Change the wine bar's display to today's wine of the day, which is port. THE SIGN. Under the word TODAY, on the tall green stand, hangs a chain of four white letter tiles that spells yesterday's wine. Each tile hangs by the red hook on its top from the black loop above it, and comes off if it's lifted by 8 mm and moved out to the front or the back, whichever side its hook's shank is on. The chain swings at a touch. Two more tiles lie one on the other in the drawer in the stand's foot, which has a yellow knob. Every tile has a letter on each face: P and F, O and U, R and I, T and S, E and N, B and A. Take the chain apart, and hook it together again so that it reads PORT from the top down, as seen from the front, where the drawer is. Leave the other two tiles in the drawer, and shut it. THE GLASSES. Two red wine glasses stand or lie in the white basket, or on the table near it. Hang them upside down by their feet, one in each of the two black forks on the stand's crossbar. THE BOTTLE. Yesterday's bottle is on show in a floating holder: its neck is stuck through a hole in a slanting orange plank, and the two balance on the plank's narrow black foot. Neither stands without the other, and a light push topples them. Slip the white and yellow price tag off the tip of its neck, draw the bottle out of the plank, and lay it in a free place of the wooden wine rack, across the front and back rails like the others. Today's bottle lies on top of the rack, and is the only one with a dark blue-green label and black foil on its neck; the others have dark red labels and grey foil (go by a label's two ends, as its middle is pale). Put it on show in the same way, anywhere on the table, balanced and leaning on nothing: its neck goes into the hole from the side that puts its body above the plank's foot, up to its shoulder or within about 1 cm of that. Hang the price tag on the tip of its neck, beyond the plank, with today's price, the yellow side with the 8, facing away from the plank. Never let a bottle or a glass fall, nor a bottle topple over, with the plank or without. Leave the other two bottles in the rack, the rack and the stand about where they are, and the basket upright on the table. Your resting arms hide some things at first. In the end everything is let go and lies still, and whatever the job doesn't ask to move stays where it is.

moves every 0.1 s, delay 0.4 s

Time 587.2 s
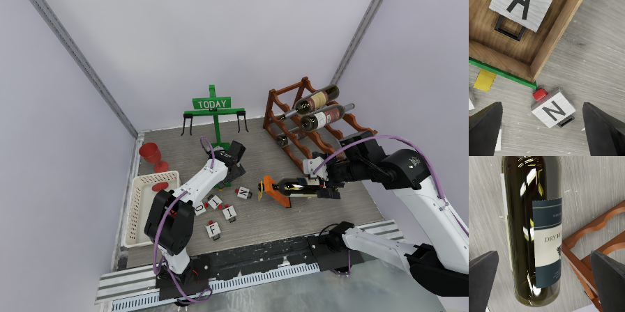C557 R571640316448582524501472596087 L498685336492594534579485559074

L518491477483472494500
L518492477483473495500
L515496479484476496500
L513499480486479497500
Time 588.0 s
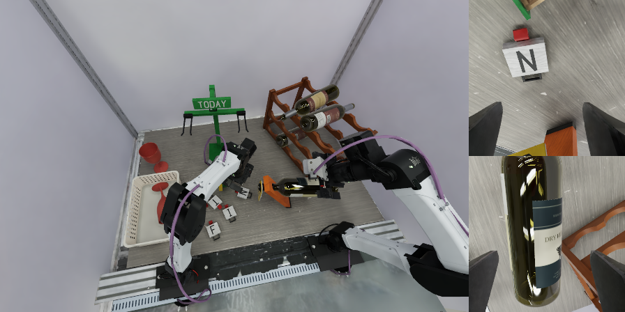C557 R571640316448582524501472596087 L512683329497599511542492590074

L496512491495497503500
L497511492496498503500
L497511493496498502500
L496513492496498503500
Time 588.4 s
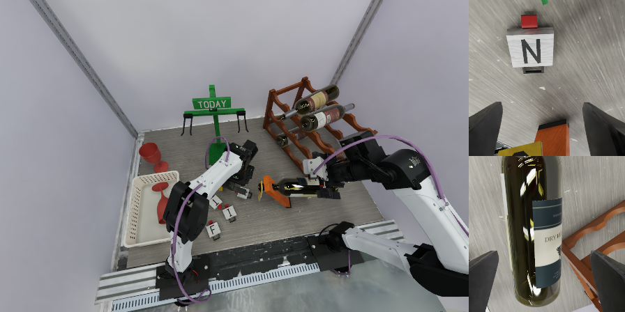C557 R571640316448582524501472596087 L513685328499600506535495593074

L496513492496498503500
L496511493496498503500
L496507493496499503500
L496504493496499503500
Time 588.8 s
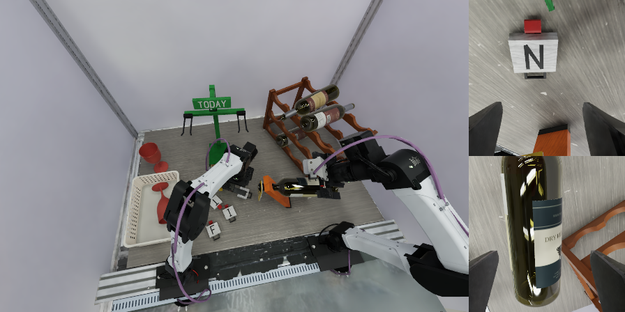C557 R571640316448582524501472596087 L513688328499600505534495594074

L496503492496499503500
L496503492496499503500
L495503492496499503500
L496502493497499502500
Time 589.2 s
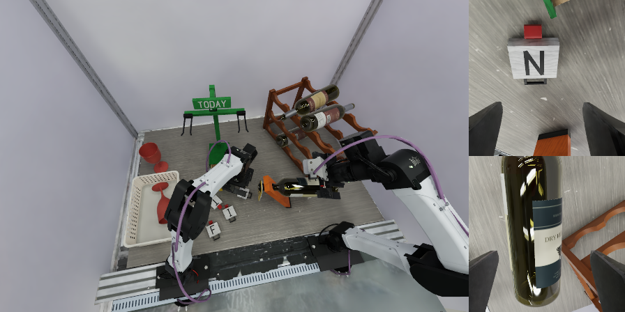C557 R571640316448582524501472596087 L514690328499600505534496594074

L497501494497499502500
L497500494
L497500495
L498499497
hold
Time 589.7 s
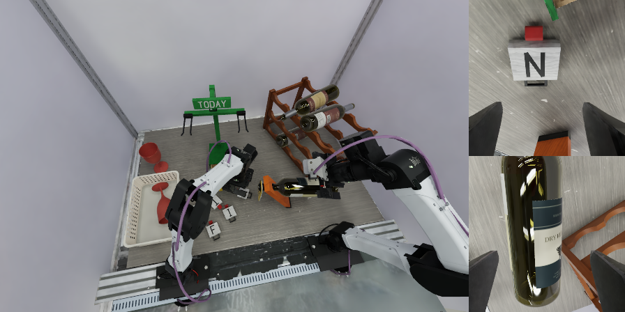C557 R571640316448582524501472596087 L513690327498600504533497594074

hold
hold
L501499502
L501499502
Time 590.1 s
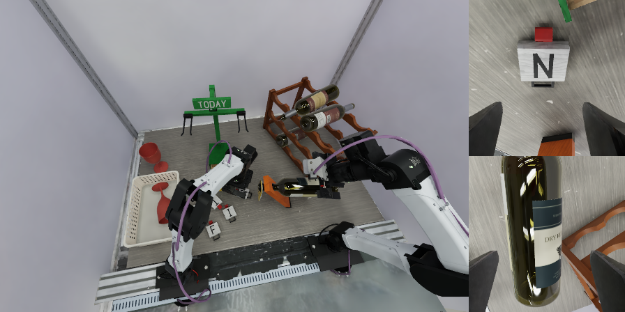C557 R571640316448582524501472596087 L513691326496600502533500594074

L501499502
L501499502
L501499502
L501499502
L501499502
L500499502
L501499502
L501499502
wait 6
L500510501
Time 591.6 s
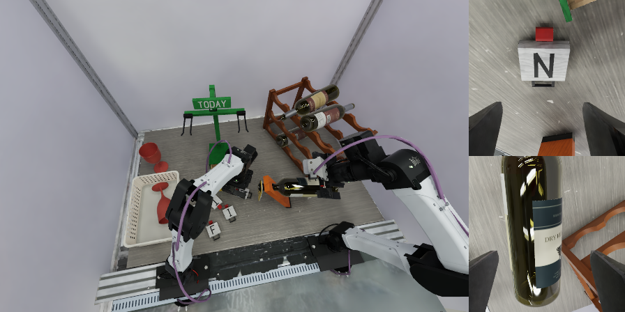C557 R571640316448582524501472596087 L513690326496600502533499594074

L500517501
L500518501
L499523498
L498523496
L498523495
L497521496
L497518496
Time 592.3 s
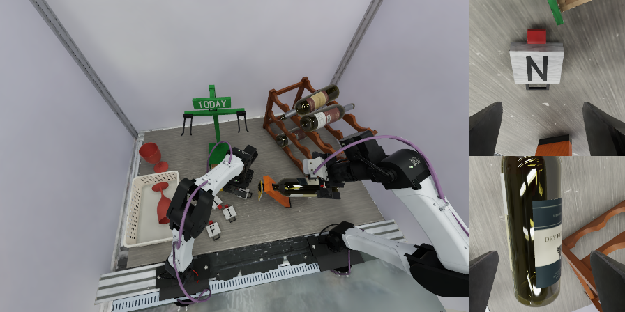C557 R571640316448582524501472596087 L514693327497600503533498594074

L497516496
L498516496
L497517495
L497516495
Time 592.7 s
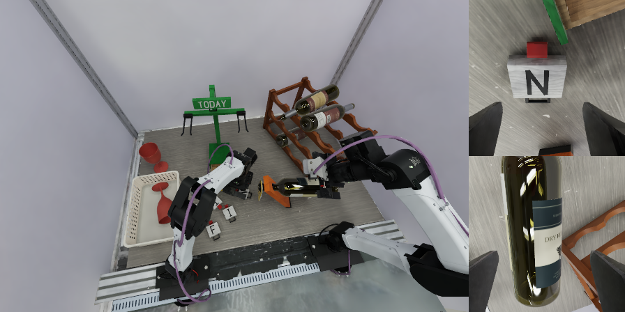C557 R571640316448582524501472596087 L514698327497600503533498594074

L496514494
L496510494
L496508494
L496508494
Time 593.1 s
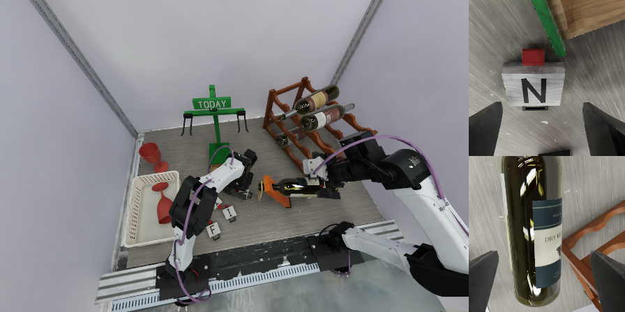C557 R571640316448582524501472596087 L514700327497600504533498594074

L495508493
L496506494
L498503496
hold
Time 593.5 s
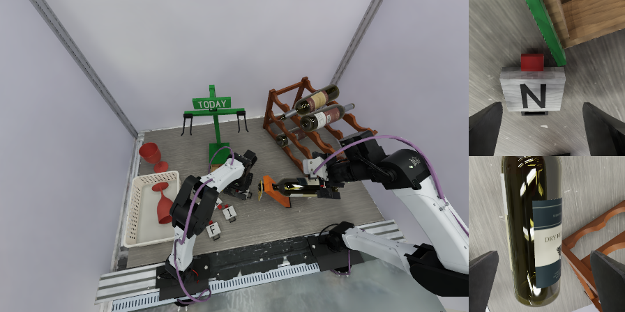C557 R571640316448582524501472596087 L514701328498600504533497594074

hold
hold
hold
L499499500500499500469
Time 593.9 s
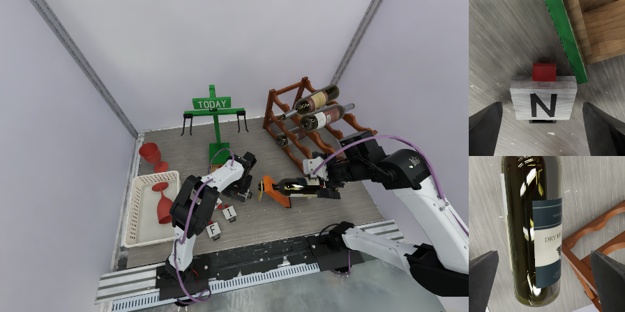C557 R571640316448582524501472596087 L513703326496600502533499594074

L500499500501499500469
L500499500501499500477
L500499500501500500494
L500499501501499500493
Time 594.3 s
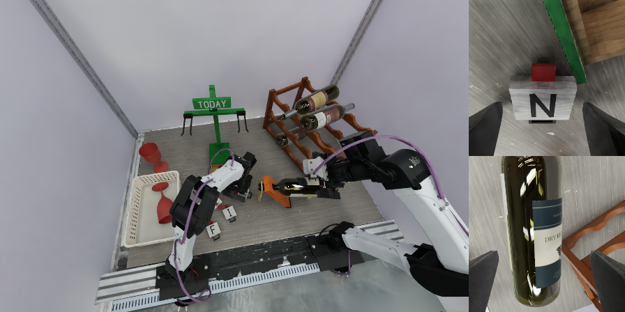C557 R571640316448582524501472596087 L513703326496600502533499594066

L500499501501499500493
L499487500
L499476500
L499470499500501500490
L498464499
L495467499499507499504
L491473498498512499500
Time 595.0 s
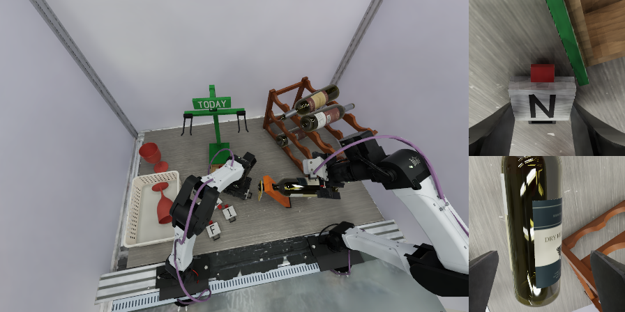C557 R571640316448582524501472596087 L513703326496600502532500595049

L483476492497519499500
L478476489497525498490
L471470492498528497490
L466467493499530497504
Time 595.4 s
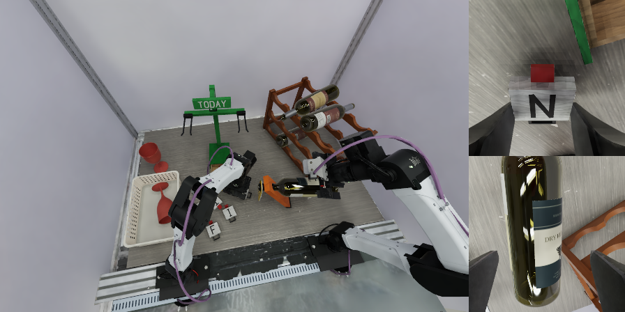C557 R571640316448582524501472596087 L512699324495600499535502594049

L463469499500531497500
L462473503500532497500
L463479511500533497490
L465482517500533497490
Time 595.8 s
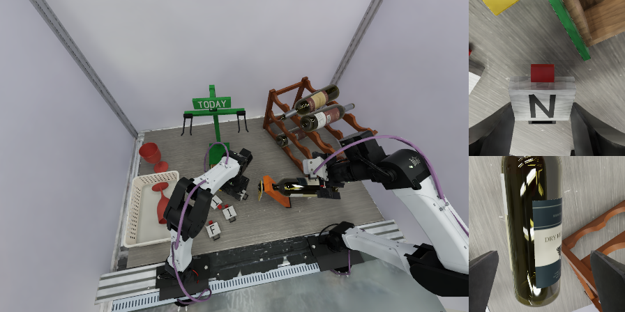C557 R571640316448582524501472596087 L505694322496600499553503584049

L472482526502534497504
L479484534503534497500
L484491538502534499500
L486498535500533500490
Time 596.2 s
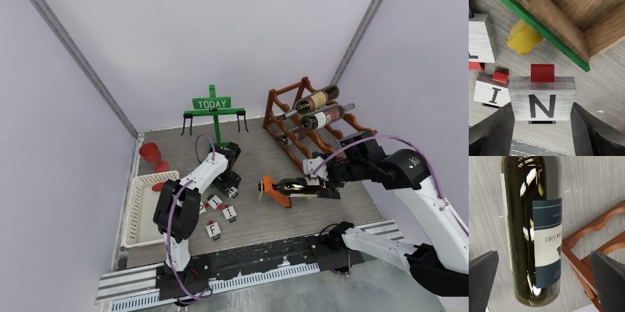C557 R571640316448582524501472596087 L494690324497600499573503568049

L489500524499526500490
L489498521500523500504
L490497518500521500500
L492497522501519500500
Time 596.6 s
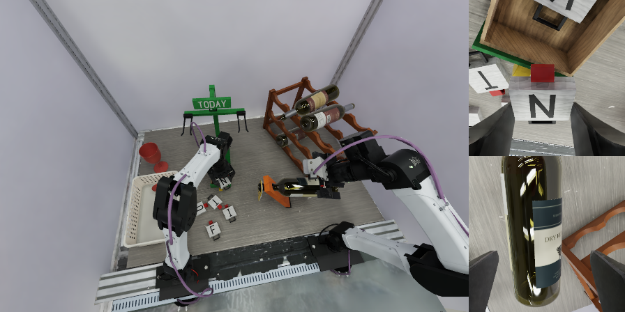C557 R571640316448582524501472596087 L489687335499600504589499546049

L493499518501515499490
L493500515500513499490
L493499514500511499504
L495499516501511499500
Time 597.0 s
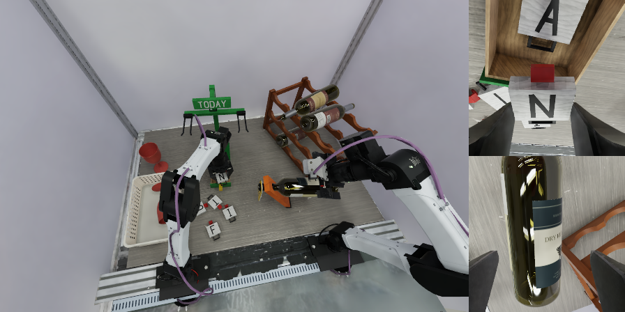C557 R571640316448582524501472596087 L487687340499600504596500528049

L495500516501510499500
L496499512501508499490
L496499513501508499490
L496500514501508499504
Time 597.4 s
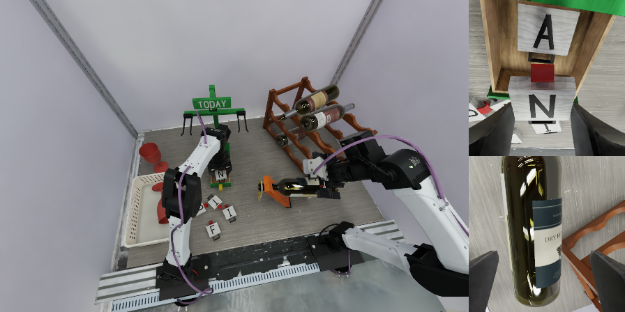C557 R571640316448582524501472596087 L485687343499600504598500519049

L496499513501507499500
L496500510500505499500
L496499507500504499490
L496498507
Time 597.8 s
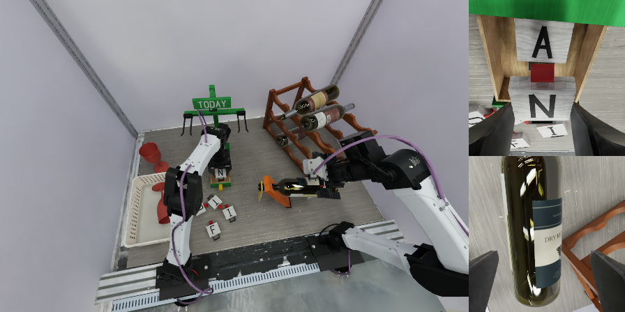C557 R571640316448582524501472596087 L485688346499600505599500512049

L497497508500502499504
L497497507
L497498506
L498500502500501499490
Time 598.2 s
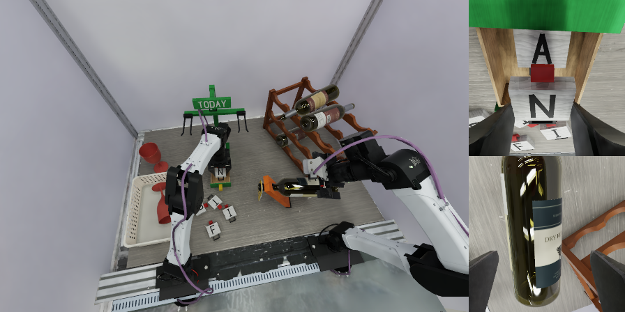C557 R571640316448582524501472596087 L485689346499600504600500510049

hold
L501500500500501499504
hold
hold
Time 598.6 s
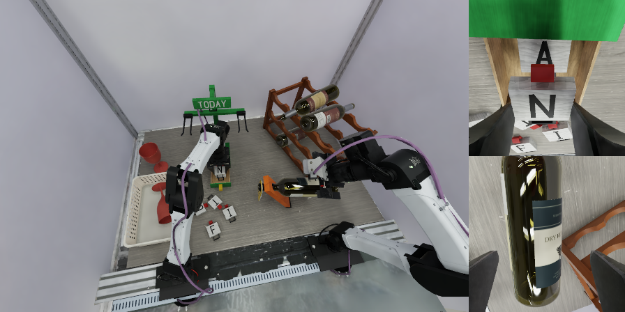C557 R571640316448582524501472596087 L483688348499600505600500509049

L501500500500500500490
hold
L501507500500500500504
L501513501
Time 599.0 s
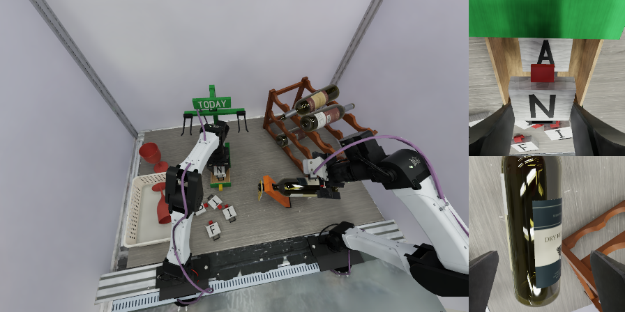C557 R571640316448582524501472596087 L484688348500600505600499508049

L501513501
L501517500500500500490
L501519499
L501519499500500500504
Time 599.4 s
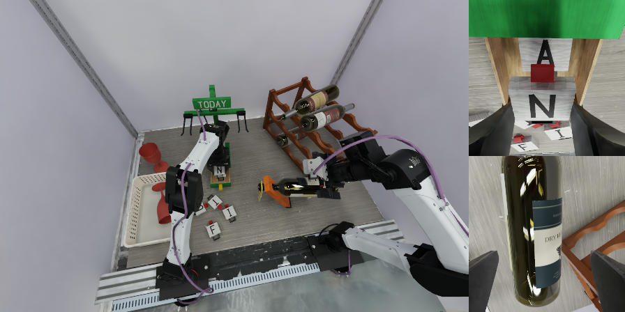C557 R571640316448582524501472596087 L484688348500600505600499508049

L501516500
L501515501
L501515501501500500490
L501516501
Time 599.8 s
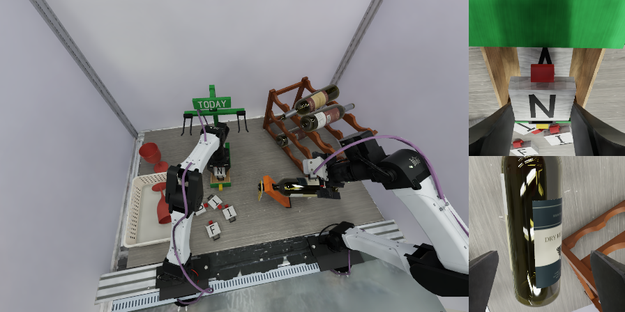C557 R571640316448582524501472596087 L484691348500600504600499508049

L501514500501500501504
L501511500
L501508499
L501507499500500500490
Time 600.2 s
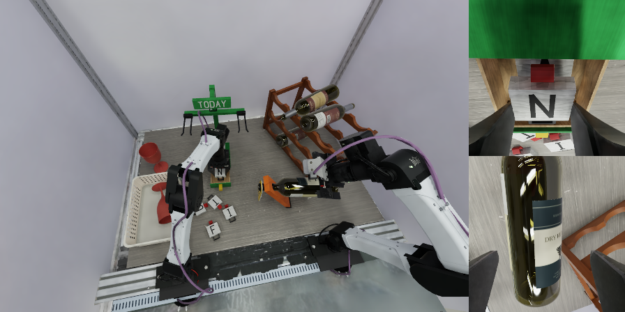C557 R571640316448582524501472596087 L484694348500600505600499508049

L501506499
L501506498500500500504
L500505498
L500503498
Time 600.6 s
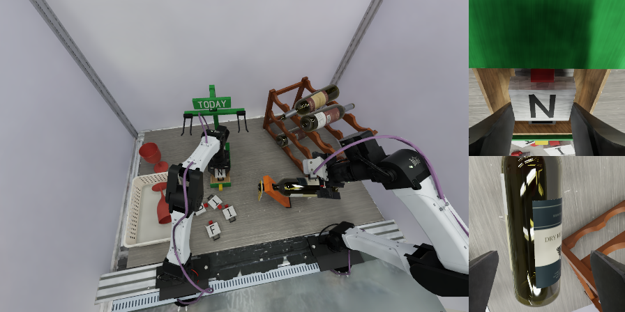C557 R571640316448582524501472596087 L484695349501600506600499508049

L501500500501500500490
L502498501
L502498501501500500504
L501498501
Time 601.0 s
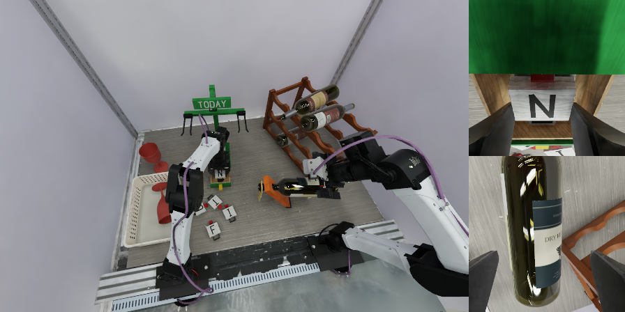C557 R571640316448582524501472596087 L484697348500600505600499508049

L500498501
L500498501
L500498501501500500490
L500498501501500500504
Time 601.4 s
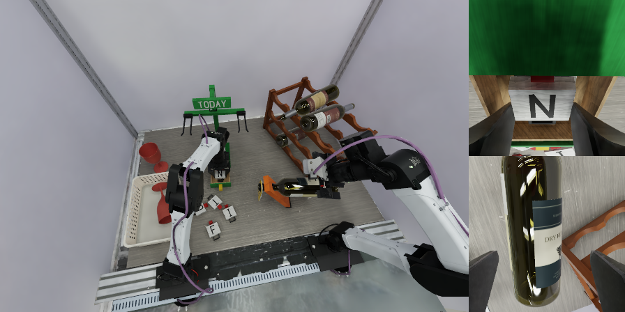C557 R571640316448582524501472596087 L484697348500600505600499508049

L500498501
L500498501
L500498501
L500498501
L500498501
